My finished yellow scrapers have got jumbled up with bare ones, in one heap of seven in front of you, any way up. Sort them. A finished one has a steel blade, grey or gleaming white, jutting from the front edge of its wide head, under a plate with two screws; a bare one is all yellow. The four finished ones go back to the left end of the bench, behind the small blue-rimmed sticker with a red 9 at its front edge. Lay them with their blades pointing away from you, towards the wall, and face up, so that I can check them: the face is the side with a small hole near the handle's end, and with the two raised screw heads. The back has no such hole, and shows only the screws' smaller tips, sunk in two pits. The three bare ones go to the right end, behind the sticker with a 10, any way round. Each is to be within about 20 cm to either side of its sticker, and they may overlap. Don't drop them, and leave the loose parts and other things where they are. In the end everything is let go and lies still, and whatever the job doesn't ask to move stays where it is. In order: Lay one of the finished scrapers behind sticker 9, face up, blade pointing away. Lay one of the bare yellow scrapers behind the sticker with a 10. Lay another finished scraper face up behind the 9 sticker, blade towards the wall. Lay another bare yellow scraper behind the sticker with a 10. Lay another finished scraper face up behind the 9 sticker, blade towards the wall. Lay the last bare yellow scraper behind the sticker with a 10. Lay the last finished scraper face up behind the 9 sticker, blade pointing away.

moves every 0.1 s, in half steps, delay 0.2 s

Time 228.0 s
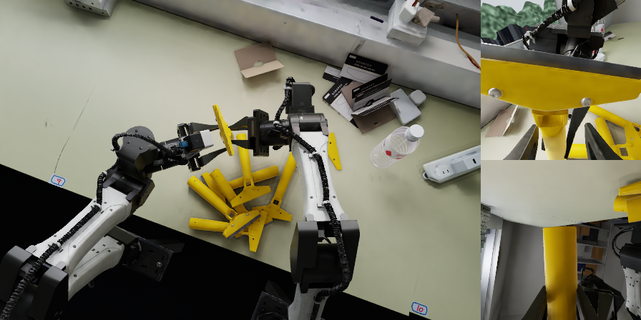C578 R488699304412546508501519402026 L489680301591518538534521408046

L497504510499492498500
L498506507497494499487
L497508503497496499487
L498510501498498501460
L499508498498498501466
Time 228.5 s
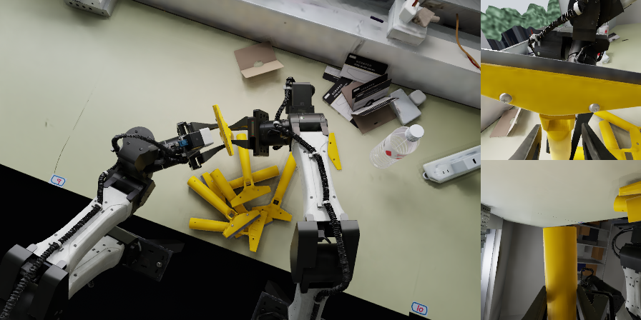C578 R488699304412546508501519402026 L489679302590517540537522409037

R510496498500498500525 L488504492498500501477
R521490498500498500526 L473502485498500501477
R545484495505494492522 L445510485486492508477
R563492485507488485500 L421506485476484511490
R564520471517470459500 L405522493458470520490
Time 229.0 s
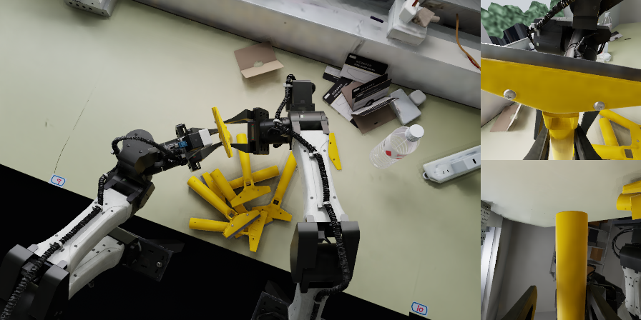C578 R488697305412547508503523403049 L487681302589518543539520410024

R554546456528454438500 L400548497438460528490
R531566441535436423500 L391570507419450540490
R519574433536424415500 L379574514411440547490
R514576437535414414500 L367580510406438551490
R521578443535410414500 L361590502401438555490
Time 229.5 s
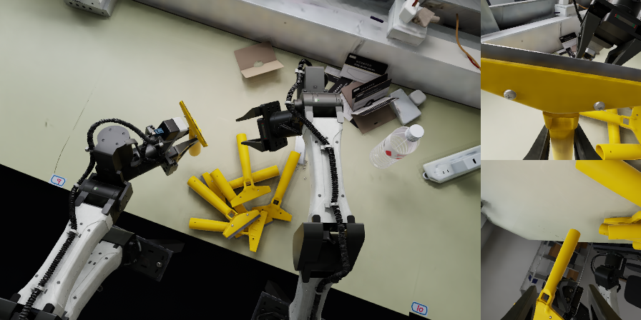C578 R498696305426567506529540413050 L469685305571543555561502420024

R532578449533408412500 L357594495396442557490
R540574453531406413500 L356586489396446559490
R543566456528402412500 L353578486396452559490
R546560457527400413500 L351570480394456560490
R548550462522406417500 L360560474399464554490
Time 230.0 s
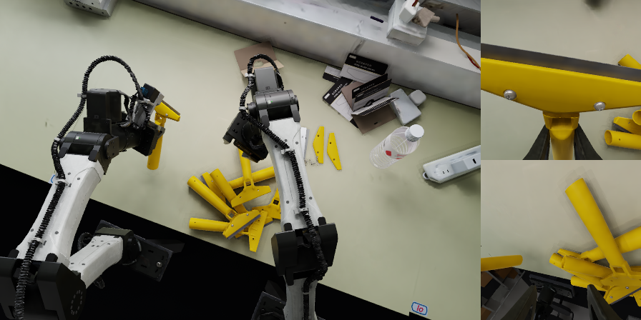C578 R497706300465594499585531457050 L445701315529589535588490454024

R547532478525410424500 L368550467402470551490
R545504494525430441500 L400528457420480537490
R544488503523446455500 L426510451435486527490
R541478508518468469500 L458488446455494517490
R537476507514482480500 L477478451469496510490
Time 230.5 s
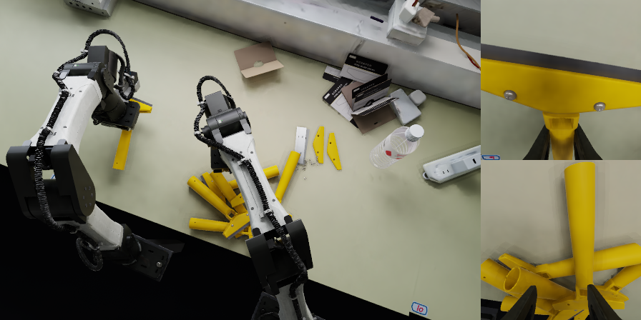C578 R498717294505600499599495510050 L423718322496599488598501478024

R532478505510490486500 L487476454475498503490
R528478500508494488500 L491478460479498502490
R527478498506494489500 L493478464481498501490
R526480496506496489500 L493480466483498500490
R521480498505496492500 L494484468482498498490
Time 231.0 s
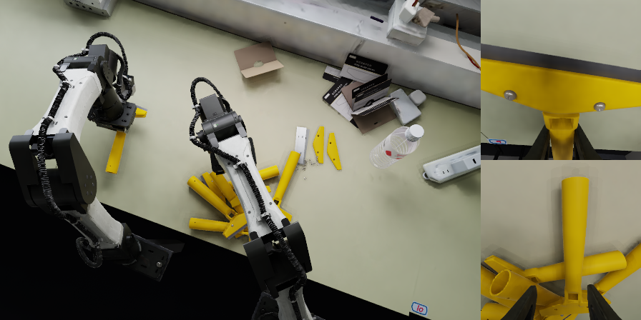C578 R500716295512599505597487519050 L419718320491597479598504479024

R515486499502498495500 L496488467482498498490
R508496499 L499492470485500499490
R503502497 L503496475489502498490
R500504496 L504500481493502498490
R500504496 L503502490
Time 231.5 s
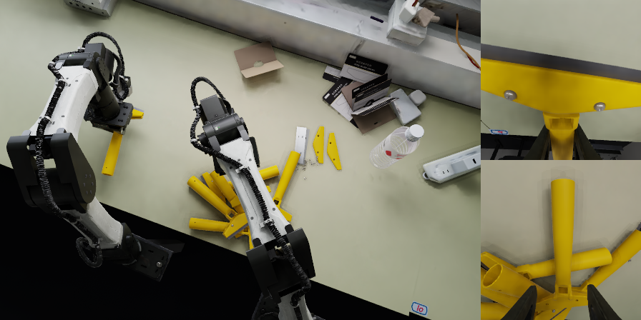C578 R502713295515598508596483521050 L418716318492596475598503481024

R500504496 L502502495
R500504496 L503502497
R500504496 L501502497
R500504496 L501502497
R500504496 L501502497
R500504496 L501502497
R500502496 L501502497
R500502496
R500502496
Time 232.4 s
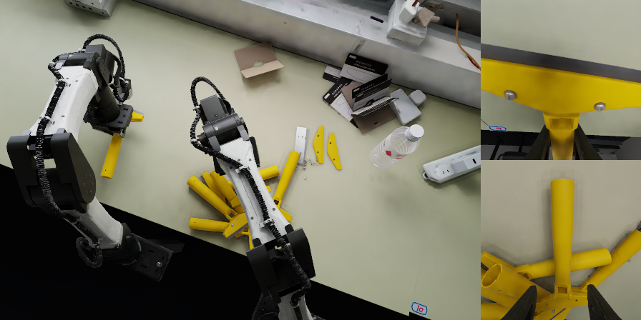C578 R502713295516598509596483521050 L418716316492596472598503480024

R499502496
hold
hold
R500514500 L500516504
R503524501 L500534506501500502490
R505550502 L499554509500500504490
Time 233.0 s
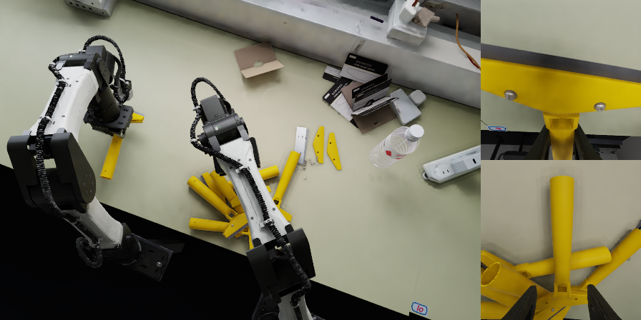C578 R502713295516598508596483521050 L418716316492595471598502480024

R504566511 L498570518502502506490
R503566520508500503500 L496564519502500506490
R501556530511500506500 L497552520505500507490
R496540536513500506500 L498530522507500506490
R496532534511500506500 L499518520507500506490
